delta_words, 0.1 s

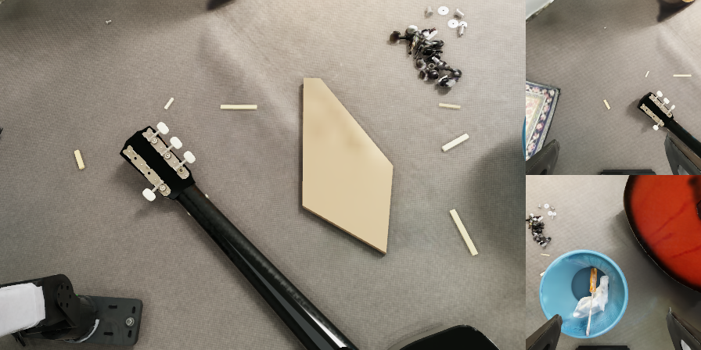R 455 387 237, 3 88 48, 100 0 -7, 92. L -428 382 290, 2 88 48, 100 2 -9, 92. Camera 706, -15 93 33, 99 16 0

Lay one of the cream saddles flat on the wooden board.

R left 9 down 8 away 5 tipnear 1 cw 1 close 31 L right 4 down 9 away 4 tipnear 1 ccw 2 tipright 1 close 40
